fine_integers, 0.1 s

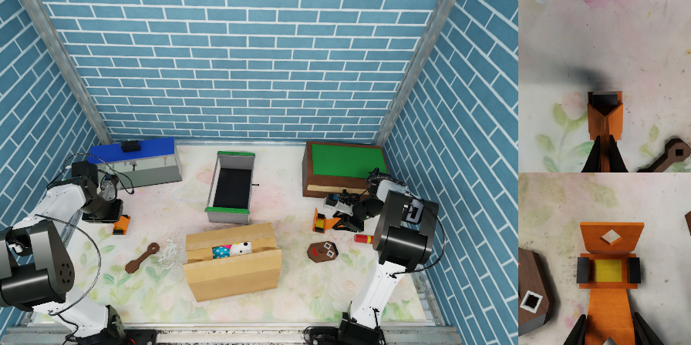R 350 -332 36, 12 54 -83, 97 -24 -1, 39. L 336 385 81, 26 0 -97, 0 -100 0, 6. Camera -132 -48 875, 64 -2 -77, -1 -100 2
34960,-33179,3644,-21335,-16637,-6311,3889,33608,38542,8093,31107,31,4080,587

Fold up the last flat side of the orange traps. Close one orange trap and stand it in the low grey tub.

35008,-33622,4194,-23058,-17548,-4122,0,34381,35921,10714,30526,-1861,4169,0
